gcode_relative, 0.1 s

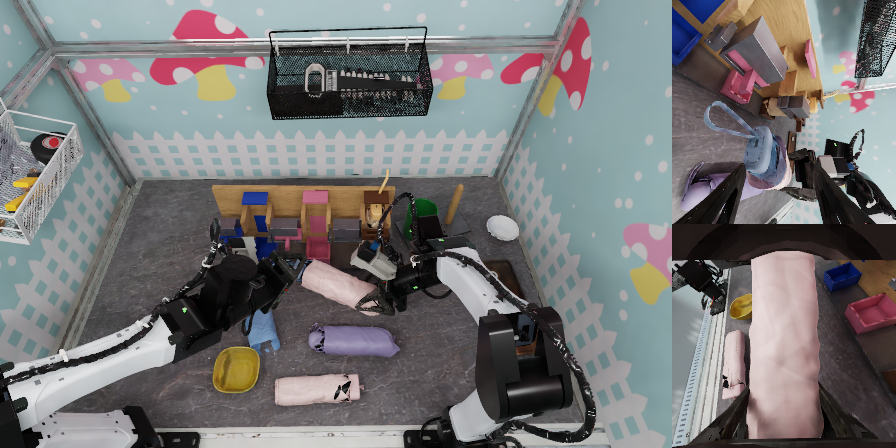R 268 -128 136, -1 80 -60, 95 -18 -27, 58. L 290 12 211, 71 -57 -42, 15 -46 87, 67. Camera -116 -70 882, 61 0 -79, -1 -100 0

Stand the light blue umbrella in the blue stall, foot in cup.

T1 G91 G1 X0.0 Y0.0 Z0.0 A0.0 B0.0 C0.0 S17.7
T2 G91 G1 X-0.2 Y-0.4 Z-0.1 A-0.1 B0.0 C-0.4 S66.5
